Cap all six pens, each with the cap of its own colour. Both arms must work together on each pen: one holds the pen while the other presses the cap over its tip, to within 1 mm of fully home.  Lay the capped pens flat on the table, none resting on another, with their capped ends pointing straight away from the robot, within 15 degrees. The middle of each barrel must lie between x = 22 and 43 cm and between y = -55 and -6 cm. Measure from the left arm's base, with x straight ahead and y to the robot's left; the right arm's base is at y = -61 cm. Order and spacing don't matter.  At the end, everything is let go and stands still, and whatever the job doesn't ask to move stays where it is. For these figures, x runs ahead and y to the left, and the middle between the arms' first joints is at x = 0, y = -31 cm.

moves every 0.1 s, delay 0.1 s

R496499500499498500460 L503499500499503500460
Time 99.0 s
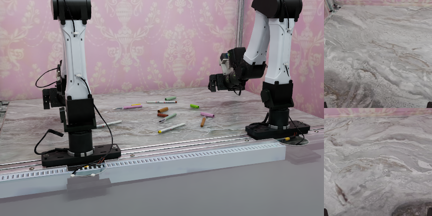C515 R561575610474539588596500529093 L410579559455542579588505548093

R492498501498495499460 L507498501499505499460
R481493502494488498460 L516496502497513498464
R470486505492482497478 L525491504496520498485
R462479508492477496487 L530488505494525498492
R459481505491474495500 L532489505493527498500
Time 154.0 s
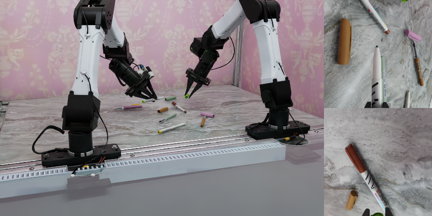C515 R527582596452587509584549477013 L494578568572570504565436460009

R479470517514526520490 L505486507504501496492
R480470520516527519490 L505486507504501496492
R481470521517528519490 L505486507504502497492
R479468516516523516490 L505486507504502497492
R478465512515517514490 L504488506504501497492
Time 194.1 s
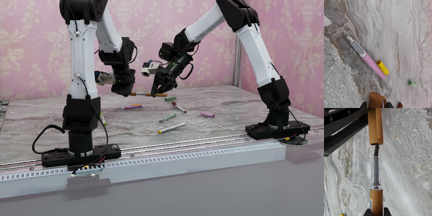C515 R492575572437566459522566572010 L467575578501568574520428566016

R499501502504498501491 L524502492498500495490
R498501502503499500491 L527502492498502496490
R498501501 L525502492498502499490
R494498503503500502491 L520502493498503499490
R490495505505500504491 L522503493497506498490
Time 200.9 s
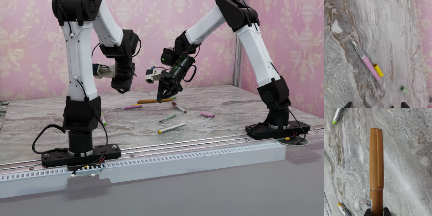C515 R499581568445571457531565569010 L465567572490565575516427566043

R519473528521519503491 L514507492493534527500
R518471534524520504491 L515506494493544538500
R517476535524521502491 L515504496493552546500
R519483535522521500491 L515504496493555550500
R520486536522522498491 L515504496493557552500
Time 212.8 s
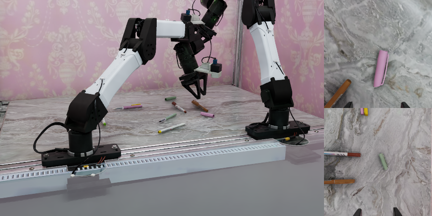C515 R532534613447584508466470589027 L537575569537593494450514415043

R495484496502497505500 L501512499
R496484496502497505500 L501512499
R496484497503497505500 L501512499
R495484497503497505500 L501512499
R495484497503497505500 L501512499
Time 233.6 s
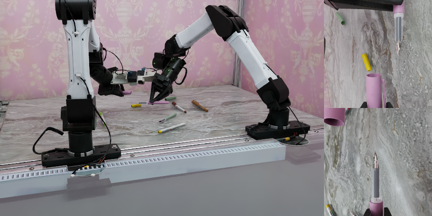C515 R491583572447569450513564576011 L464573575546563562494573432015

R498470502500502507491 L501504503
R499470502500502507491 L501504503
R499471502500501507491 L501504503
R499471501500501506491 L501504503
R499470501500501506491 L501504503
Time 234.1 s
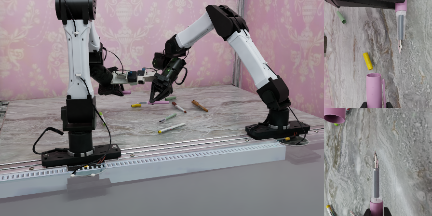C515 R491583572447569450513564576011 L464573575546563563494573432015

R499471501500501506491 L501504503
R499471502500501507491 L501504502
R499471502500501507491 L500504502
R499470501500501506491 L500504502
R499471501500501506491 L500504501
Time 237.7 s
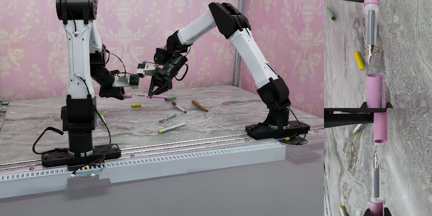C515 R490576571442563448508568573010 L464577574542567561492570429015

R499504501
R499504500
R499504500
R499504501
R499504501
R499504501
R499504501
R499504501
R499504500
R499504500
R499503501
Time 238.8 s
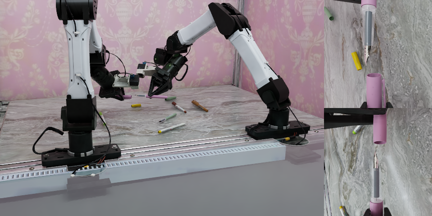C515 R489576571442562448508568573010 L464577573542568560492569428015

R499502501
R499502501
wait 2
R500502501 L501498501
R500502500 L503497502
R500501500500501499491 L503496503502500500490
R500501500 L504496503
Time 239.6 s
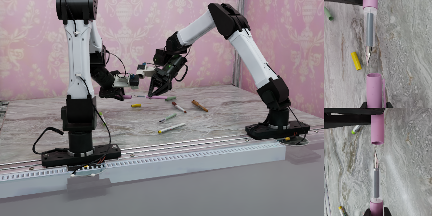C515 R489577571442562448508568573010 L464577573542568560492569428015

L504496503
L503496503
L501496504
L501496504
L501496503
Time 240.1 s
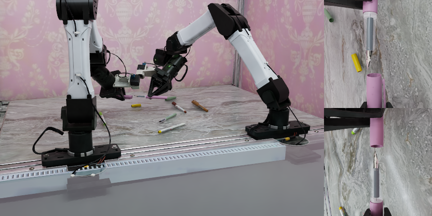C515 R489577571442562448509568572010 L465577573542568560491569428015

L501496503
L501497503
L501497503
L501497503
L501497502
R502501500 L501497502
L500497502
L500497502
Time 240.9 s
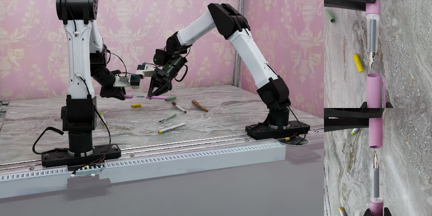C515 R489577571441562448509569572010 L465577574543568560491569428015

L500498502
L500498502
L499498502
L499498502
L499498502
L499498502
L499498502
L499498502
L499498501
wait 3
R500499499502498502491 L500499501502502501490
R500499499503496503491 L500498501503504503490
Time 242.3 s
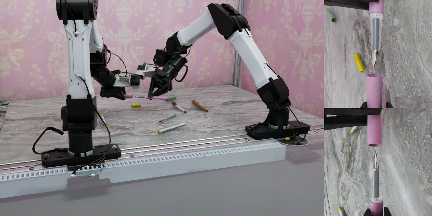C515 R489577571442563448509568572011 L465576574542567561492570429015

R500499500503496503491 L501499500503504503490
R499498501503498502491 L502499500502503502490
R499497501 L505499499501502502490
R499497501 L508499499
R499497501 L511499498
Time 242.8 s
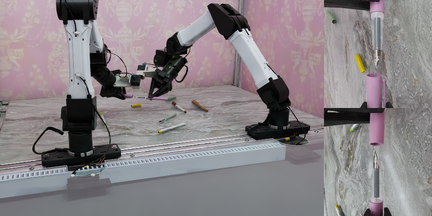C515 R490578571442563448506567574010 L465576574542567561489570430015

R499497500500500501491 L512499498500500500490
R498496500498501500491 L515498497500499498490
R498496499497502500491 L515498497499498496490
R498496499497502499491 L516498497500497497490
R498496499497502500491 L518497497500498497490
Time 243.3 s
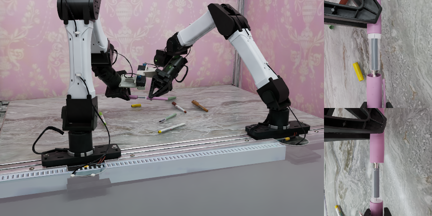C515 R490578571442563448507567574010 L470577574541569560489569429015

R498496499 L520497496501498497490
R497496499 L518497497501498498490
R493493501500501504491 L520495495501501496490
R488490502501500506491 L521494493500503494490
R481485504503499511491 L525492490500507492490
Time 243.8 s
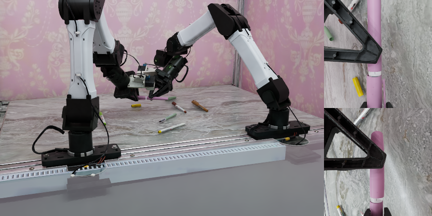C515 R490578571442563448509568573010 L477577572542569559489569428015

R474479507506498515491 L534490485499512489490
R468474508508497519491 L542488481499515486490
R462470510509497523491 L550486477498519484490
R463470510509497523491 L549486477498518484490
R463470510509497523491 L548486477499518484490
R463470510509497522491 L547486478499518484490
R463470510509497522491 L547487478499518485490
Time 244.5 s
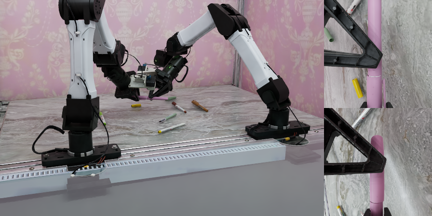C515 R490578571442563448509568573010 L478577572542569559490569428015

R464470510509497522491 L547487478498518485490
R464470510509497522491 L546487478498518485490
R473478507507498516491 L533489484499513489490
R480483505504499512491 L522492490500508492490
R484487504503499509491 L517493493500506493490
R489490503501500506491 L510494495501503495490
R493493501500500504491 L505495498501501497490
R496495500499500502491 L500495499501499498490
R499496499499501500491 L497496500501498499490
R501498499498501499491 L494497502502497500490
R501498498 L494497502502496500490
R503499498497501498491 L491497502502495501490
R504500497497501497491 L489497503502495502490
R506501496496501496491 L486498504502493503490
R508502495496501495491 L485498505502493503490
R508502495496501495491 L485498504502493503490
R507502494496501495491 L486498504502493503490
R507502494496501495491 L486498504502493503490
R507502494496501495491 L486498504502493503490
R507502494496501495491 L486498504502493503490
R507502494496501495491 L486498504502493503490
R507502494496501495491 L486498504502494503490
R507502495496501495491 L487498505502494503490
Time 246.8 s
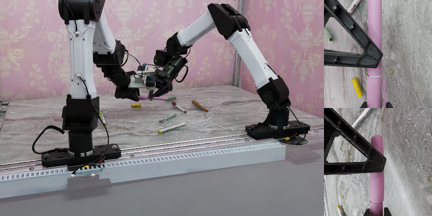C515 R490578571442563448509568573011 L478577572542568560490569428015

R508502496496501495491 L488498506502495503490
R508502497496501495491 L488498506502495503490
R507502497496501495491 L487498506502495503490
R507502496497501495491 L487498506502495503521
R507502497497501495491 L487498506502495503521
R507502497497501496491 L488498506502495503518
R500499502 L499498502
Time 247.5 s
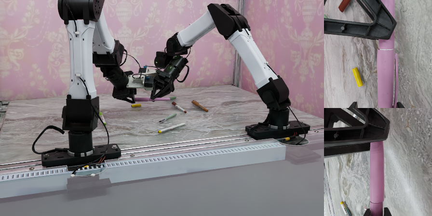C515 R492579569446564446513570570011 L474577573535569563493569428035

R496498503 L505498499501503498500
R493496506503500504491 L508499497500504498500
R491495508504500505491 L499493490499505497500
R490495509504500506491 L490488484498505497500
R490495509504500506491 L483483475496504497500
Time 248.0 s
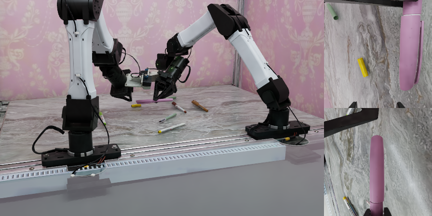C515 R495580567448565444517572567010 L470575575530568567495572430035

R489495509505500507491 L484484467493505497500
R489494509506503507491 L497495461486503495500
R488494509506505507491 L508505458480499493500
R486492509509512507491 L516512457476496491500
R482488512513518508491 L515512459474492490500
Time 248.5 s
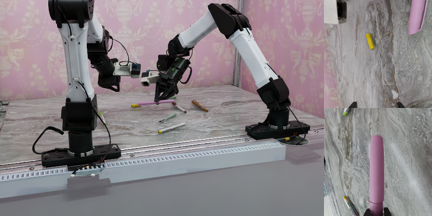C515 R496581566448565445521572566010 L460566568525570567503569428035

R479487514515523508491 L516509461475490490500
R473484517516525508491 L515506463477488489500
R469485520517526509491 L514506464478487488500
R469486522517527508491 L513507463478486487500
R470486523517528508491 L513507464478486485500
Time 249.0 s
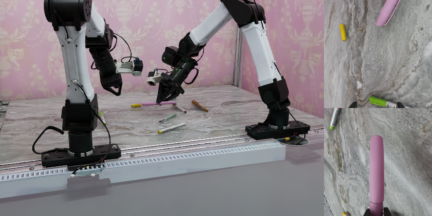C515 R498581563441573466542564564011 L461567556520581555523550417035

R470484524517529508491 L514507464479486485500
R470482524517529508491 L515508464480486483500
R471481524517529508491 L516509464481486483500
R471480524517529508491 L517513462481486481500
R472480523517530508491 L518518458480486480500
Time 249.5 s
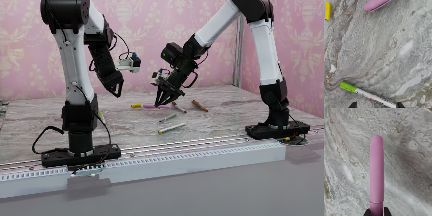C515 R497584563441581494566552555011 L461567548519586547550533420035

R472488525516530508491 L518521457480486478500
R472495527515529508491 L518520459481486478500
R473493527513523509491 L518516467485492481500
R474498528511517510491 L517515476488496485500
R475502525509511510491 L517514482490499488500
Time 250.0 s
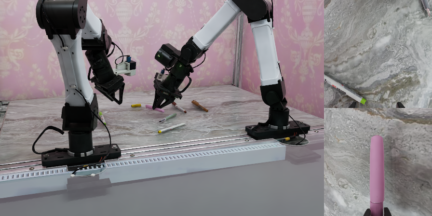C515 R495586565448583520582542539011 L462572538525588541570513430035

R474502523509508510491 L516514485491501490500
R474501519508505510491 L516513487493503490500
R474498518508504511491 L516511488494504491500
R474496516508503511491 L516511489494504491500
R476495514507502510491 L515509489494505492500
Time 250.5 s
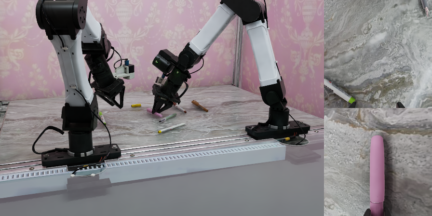C515 R494591568450583526585540533010 L463575536526588539575507434035

R477497513506502509491 L515509490494505493500
R478499512506501509491 L515511490494506493500
R477501513506501509491 L516513490494506494500
R479500512505500509491 L515512489494507494500
R481499510504500508491 L515510489494507494500
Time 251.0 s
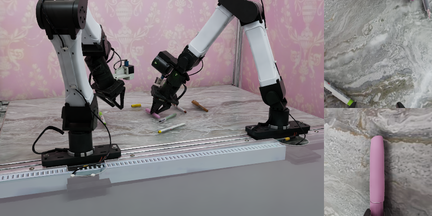C515 R493592570449581529585541533010 L463576536527588540576506435035

R483499508504500507491 L514509489494506494500
R483499507504500507491 L515509489494507494500
R483499507504500507491 L514509488493507494500
R484499508504500507491 L514509488493507494500
R484499508504500507491 L514509488493507494500
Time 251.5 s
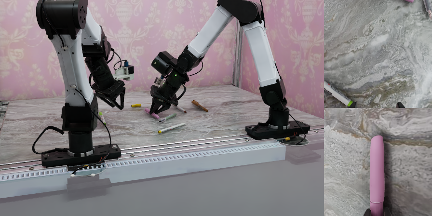C515 R492592570449581529585542533010 L463577537527587541576507435035

R484499508504500506491 L515508488493507494500
R484499508504500506491 L515508488493507494500
R484499508503500506491 L515508488494507494500
R484499508503500506491 L514508488494507494500
R484499508503500506491 L514508488494507494500
R483499507504500506491 L514508488493507494500
R483499507504500506491 L515508488493507494500
R485498507503500506491 L515508487493507494500
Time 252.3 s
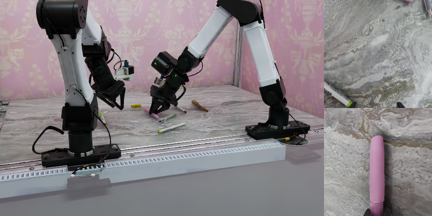C515 R492592570448580530584542533010 L463577537527587541576507435035

R486498507503500505491 L515508487493507494500
R487498507503500505491 L515508488494507494500
R487498506503500505491 L515508488493507494500
R487498506503500505491 L514508488493507494500
R486498506503500505491 L514508488493507494500
R487499507503500505491 L514508488494507494500
R487498507503500505491 L515508488494507494500
R487498507503500505491 L515508488494507494500
R487498506503500505491 L515508487493507494500
R487498506503500505491 L514508487493507494500
R487498506503500505519 L514508487493507494500
R487498506503500505519 L514508487493507494500
R487499506503500505515 L515508487493507494500
R492502505502500502500 L515508487493507494500
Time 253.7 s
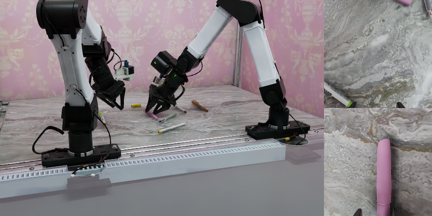C515 R490591571445578530583545534027 L463577537527587540576506435035

R493502505 L513507488494506495500
R493502505 L512506488494506495500
R494495502 L511506488494506496500
R494487500 L511506489495506496500
R496473497 L518503487495506496500
R497459495 L525499486495506496500
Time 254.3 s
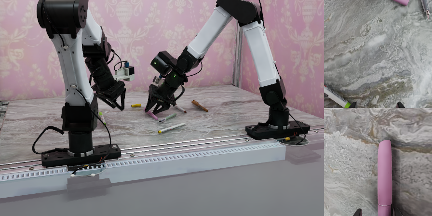C515 R490591571446578530583544534028 L464577536528587539576505435035

R496459496502501503500 L523499486495505496500
R489455501504499506500 L529495485495503496500
R485455506506497508500 L536491485496502497500
R484456508506496507500 L545488483496503497500
R483459508506496508500 L532489488496501498500
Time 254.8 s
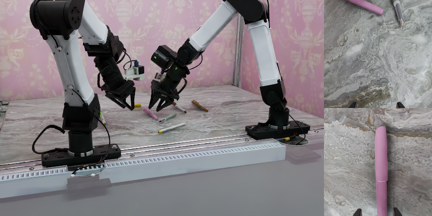C515 R494587567451583527586540533028 L474576533532588536572502431035

R481460512507491508500 L530490491497498498500
R481463515507486507500 L535492490497498499500
R481464518507482506500 L542493488497500499500
R480465520508480505500 L546495489497500498500
R480470518508479504500 L544500492498498498500
